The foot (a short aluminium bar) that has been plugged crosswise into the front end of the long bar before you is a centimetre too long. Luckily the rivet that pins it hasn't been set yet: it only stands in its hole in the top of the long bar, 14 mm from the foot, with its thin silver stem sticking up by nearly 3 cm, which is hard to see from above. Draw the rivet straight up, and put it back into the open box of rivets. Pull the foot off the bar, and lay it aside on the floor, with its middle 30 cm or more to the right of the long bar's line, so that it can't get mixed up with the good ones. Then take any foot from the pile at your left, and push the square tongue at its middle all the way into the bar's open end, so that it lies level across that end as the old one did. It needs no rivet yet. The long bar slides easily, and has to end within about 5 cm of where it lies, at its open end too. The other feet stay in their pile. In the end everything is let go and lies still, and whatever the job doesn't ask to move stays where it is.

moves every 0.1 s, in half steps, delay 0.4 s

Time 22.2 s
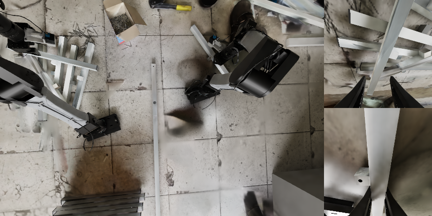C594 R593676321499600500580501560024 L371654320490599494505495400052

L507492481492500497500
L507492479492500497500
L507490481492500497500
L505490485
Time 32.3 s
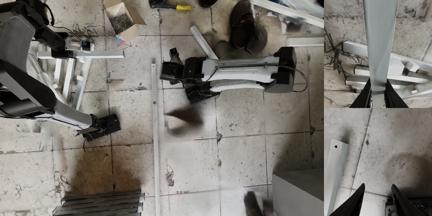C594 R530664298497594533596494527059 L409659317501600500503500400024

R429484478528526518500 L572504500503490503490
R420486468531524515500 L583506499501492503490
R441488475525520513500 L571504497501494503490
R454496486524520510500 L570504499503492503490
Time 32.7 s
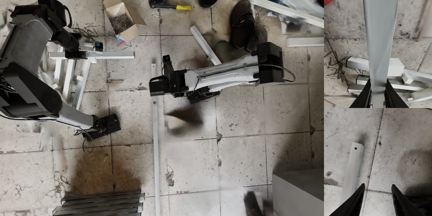C594 R519664293496590543598496518059 L421660317501600500503500400024

R465506490523518508500 L571506502503490503490
R458516486523516506500 L582508501501488503490
R466512488521512505500 L571508502501490503490
R479518499517510506500 L572510506501488503490
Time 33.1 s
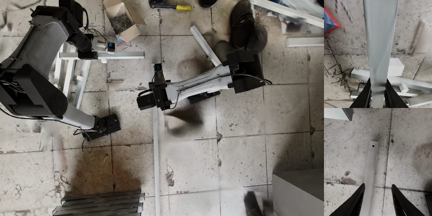C594 R508664286495586551599500510059 L433661317500600500504500400024

R491526507513506505500 L574514513501486503490
R495538509509504503500 L583518518501484504490
R499536508510502501500 L572520512499486504490
R501522509508502501500 L570520512499484504490
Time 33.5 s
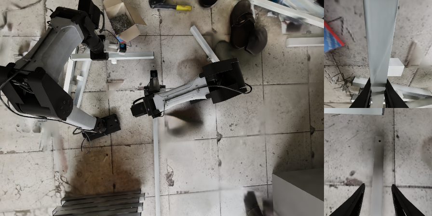C594 R503669283497582557600500505059 L445661317500600501506501400024

R497506508508500503500 L571518514499482504490
R499498508508500503500 L583520518499480504490
R501498509508500501500 L570520512499484504490
R503496510509500499500 L569522507499482504490
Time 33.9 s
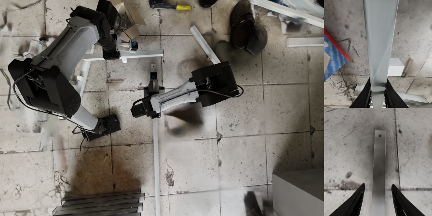C594 R502675283498581558600501503059 L457662319500600501510501400024

R503496510509500499500 L569522507498480506490
R504496508509500499500 L583522516499480504490
R504498506507500498500 L572522512499484504490
R507500505 L563532503496484505490
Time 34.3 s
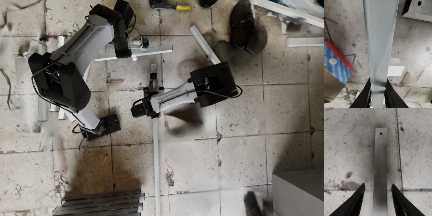C594 R502675283497581558600502503059 L469663321500600502516502401024

R505500504 L551536499496484505490
R504500501 L551538501498486506490
L549538500499488504490
L542532500499490504490
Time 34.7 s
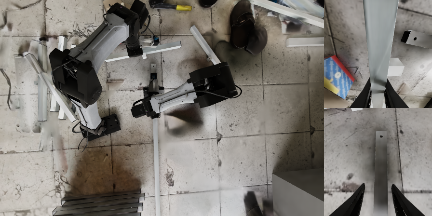C594 R502675284496579561600503502059 L480665324500600502522502403024

L533528503501492504490
L525524502501494504490
L517526500
L514530496
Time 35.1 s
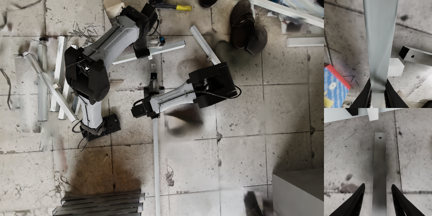C594 R502674284497579561600502502059 L487668324499600501527501404024

L514532496
L514536496
L514542496
L510540495
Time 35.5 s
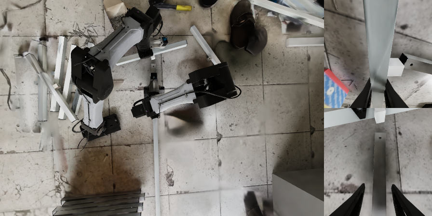C594 R502674284497579561600502503059 L489670324499600501529501404024

L506538494
L505532493
L504530495
L504530495
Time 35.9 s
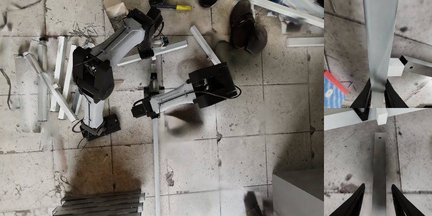C594 R502674284497579561600502503059 L490671324499600501529501404024

L505530493
L504526495
L501516496
L499504502
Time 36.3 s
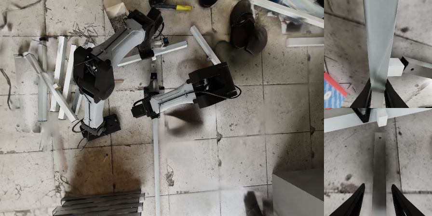C594 R502674284497579561600502503059 L491672324499600501530502405024

hold
hold
hold
hold
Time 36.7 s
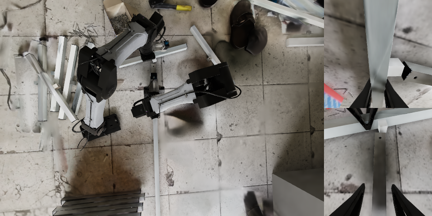C594 R502674284497579561600502503059 L491675323497600501529502404024

R500500500498500499460
R500500500498500499460
R500500500498500499460
R500500500498500499476
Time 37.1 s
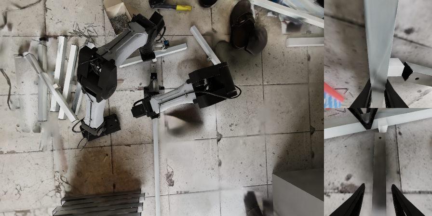C594 R502674284497579561600502503059 L491675323497600501530502404024

R500500500498500499476
R500500500498500499476
R503504499499498497490 L501506492498498499490
R503506499 L500514483496498499490
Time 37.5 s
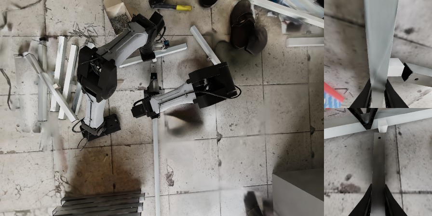C594 R502674284497579561600502503024 L491675323497600501530502404024

R503506499 L499516472494498500490
R504506499 L496512463494498500490
R504506499 L492510455493500502490
R504506499 L494510449491500501490
R504506499 L491510452491500501490
R504506499 L488510456491500501490
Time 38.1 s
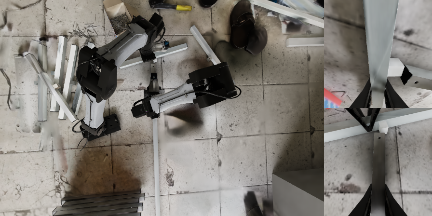C594 R502674284497579561600502503024 L492676322499600501531501405024

R504506499 L484510461491502501490
R504506499 L479510463489502500490
R504506499 L482512462487504502490
R504506499 L483512458485506501490
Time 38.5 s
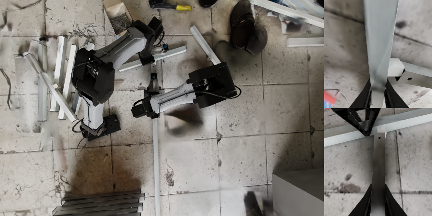C594 R502674284497579561600502503024 L490676318499600501531502405024

R504506499 L492510461487520502490
R504506499 L499510466487532502490
R504506499 L503510467486546504490
R504506499 L506510470488552504490
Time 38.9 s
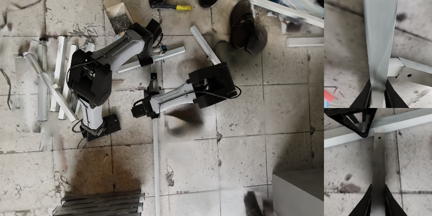C594 R502674284497579561600502503024 L489676317499600502532502405024

R504506499 L505510474488542504490
R504506499 L503510473488530504490
R504506499 L504510465486522504490
R504506499 L504510457483518505490
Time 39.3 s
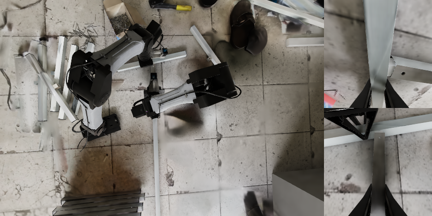C594 R502674284497579561600501503024 L490676315499600501518501402024

R504506499 L504510457483514505490
R504506499 L504510457483512505490
R504506499 L504510457483512505490
R504506499 L504510457483512505490
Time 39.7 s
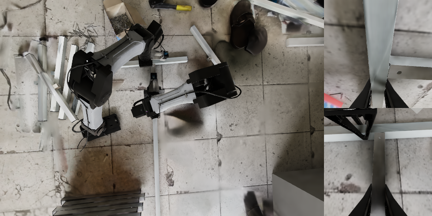C594 R502674284497579561600501503024 L490676316499600501509501400024

R504506499 L504510457483512505490
R504506499 L504510457483512505490
R504506499 L504510459483512505490
R504506501 L502510458483510505490
R504506501 L500510458482508504490
R504506501 L498510457482506504490
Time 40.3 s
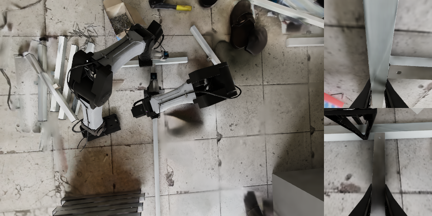C594 R502674284497579561600501503024 L491676316499600502508502400024

R503506499 L498510457482506504490
R503504499 L499506478491504501490
R503502499 L501502498500502500490
hold
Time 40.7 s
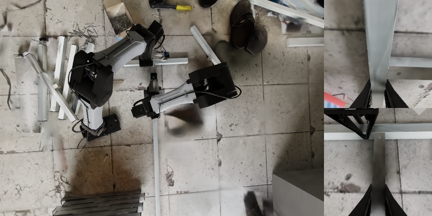C594 R502674284497579561600501503024 L491676316499600502506502400024

hold
L501502496500502500537
L501502496497502501537
L501502498500500500530
L499500516505496498500
L495498528508494496500
L497498527508494496500
L496498524508494496500
R502502501500500500536 L495478520507494498500
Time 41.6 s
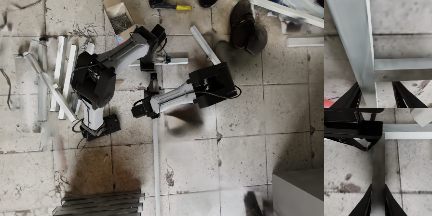C594 R502674284497579561600501503024 L492677312497600498502498400060

R502502501500500500536 L496460511
R500500500500500500530 L492432506
R496496501 L490404505
R496496501 L489398507
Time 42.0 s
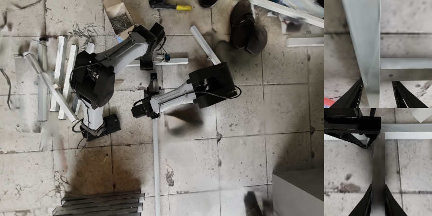C594 R502675284497579561600501503029 L492677314499600500504500400060

R496478501 L488394504
R496460501 L485400499
R496440501 L487424495
R494428500 L487444494
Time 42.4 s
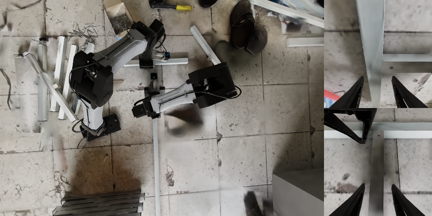C594 R503675284498579561600500504059 L491671315498600499505499400060

R497426501 L491460495
R501436503 L494464498
R505446504 L495464502505502498500
R505460504 L497464503505502498500
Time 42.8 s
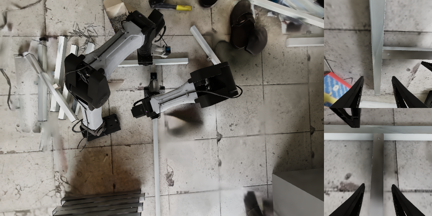C594 R502671283498580561600500504059 L490663315498600499505499400060

R503462503 L499466504507502498500
R501464503 L501474504505500498500
R499460502 L499488502
R497458501
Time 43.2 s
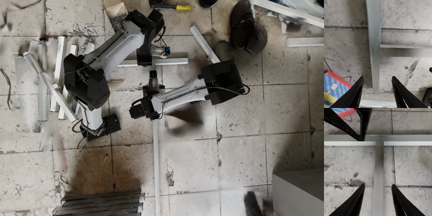C594 R502665283498579561600500504059 L489661315498600498505498400060

R497458501 L498506499
R497462501 L500506500
R499468502 L500506500
R499474502 L500506500
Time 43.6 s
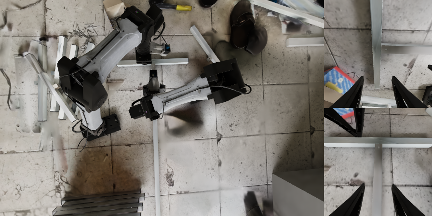C594 R503662284499579561600499504059 L490657315499600501505501400060

R499476502 L500506500
R497478501500502506500 L500506500
R496478501500502506500 L500506500
R496480501 L500504500
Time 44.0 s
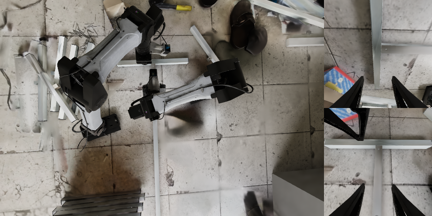C594 R503660284499579561600499504059 L490657315499600501505501400060

R497488501 L500504500
R501496503 L500504500
L500504500
L500504500
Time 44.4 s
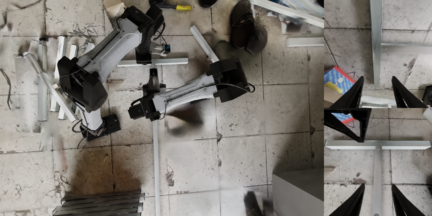C594 R502658283497580561600500504059 L490657315499600501505501400060

L500504500
L500504500
L500504500
L500504500
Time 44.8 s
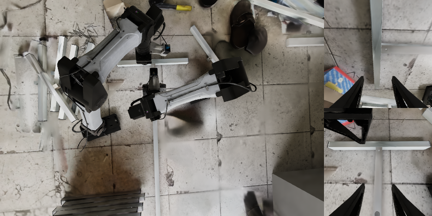C594 R502657283497580561600501503059 L490657315499600501505501400060

hold
hold
hold
hold
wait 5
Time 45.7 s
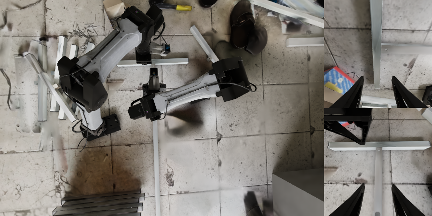C594 R502657284497579561600501503059 L490658315499600501505501400060

hold
hold
hold
hold
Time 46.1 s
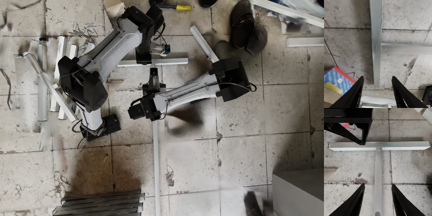C594 R502657284497579561600501503059 L490658315499600501505501400060

hold
hold
hold
hold
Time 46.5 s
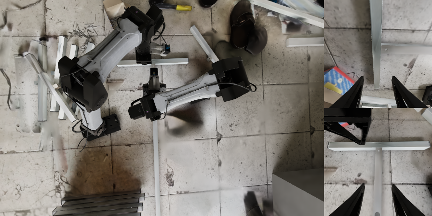C594 R502657284497579561600501503059 L490658315499600501505501400060

hold
hold
hold
hold
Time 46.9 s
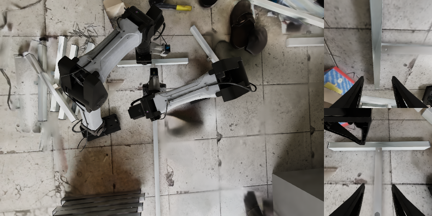C594 R502657284497579561600501503059 L490658315499600501505501400060

done
